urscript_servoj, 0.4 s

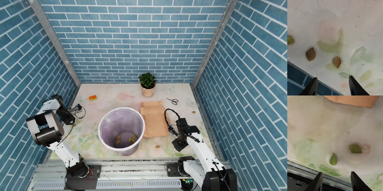R joints 7 57 34 -65 1 -26, 132 -293 52, 3 -1 -100, 53 -85 3, 46. L joints 29 108 80 -60 0 69, 314 476 58, 3 2 -100, -66 -75 -4, 49. Camera -125 -45 883, 64 -2 -77, -1 -100 2
servoj([0.1148, 0.9868, 0.5904, -1.1382, 0.0110, -0.4563]) # right
rq_move(129) # right
servoj([0.5049, 1.8909, 1.4047, -1.0418, -0.0007, 1.2128]) # left
rq_move(121) # left

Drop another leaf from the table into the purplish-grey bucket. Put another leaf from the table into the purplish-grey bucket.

servoj([0.1138, 1.0006, 0.5755, -1.1305, -0.0020, -0.4569]) # right
rq_move(126) # right
servoj([0.5083, 1.9128, 1.3937, -1.0399, 0.0020, 1.2249]) # left
rq_move(117) # left
